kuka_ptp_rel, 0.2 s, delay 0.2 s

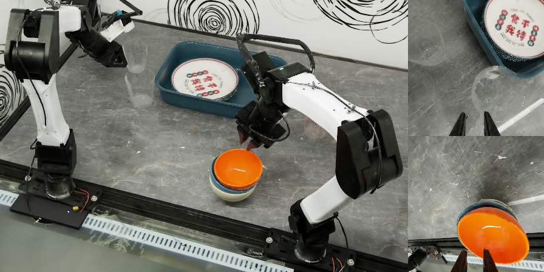R joints 46 66 55 -60 -9 71, 149 -115 160, 12 33 -94, -38 -86 -35, 16. L joints 12 89 60 -35 28 31, 367 300 136, 48 -36 -80, -47 -87 11, 20. Camera -765 -302 1089, 68 22 -70, 31 -95 0

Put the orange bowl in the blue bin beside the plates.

R: PTP_REL {A1 2.88, A2 -1.32, A3 -0.35, A4 -2.30, A5 0.95, A6 3.04}
R: GRIP(22.8)
L: GRIP(20.6)
